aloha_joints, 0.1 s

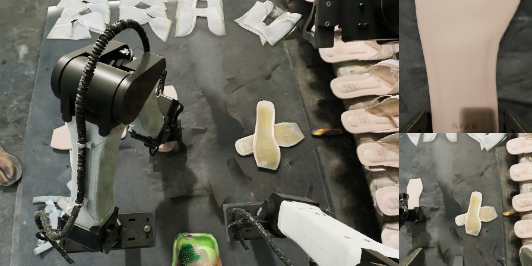R joints -13 76 98 -84 -5 -12, 268 -232 503, 47 -2 -88, 0 -100 2, 94. L joints -24 136 39 26 -9 -23, 295 78 17, 34 1 -94, 1 -100 0, 77. Camera 46 -8 749, 30 -5 -95, -6 -100 3
[-0.428, 2.371, 0.673, 0.450, -0.152, -0.409, 0.82, -0.230, 1.325, 1.706, -1.469, -0.089, -0.206, 1.00]

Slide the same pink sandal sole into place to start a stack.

[-0.424, 2.371, 0.667, 0.458, -0.143, -0.408, 1.00, -0.230, 1.325, 1.706, -1.469, -0.089, -0.206, 1.00]
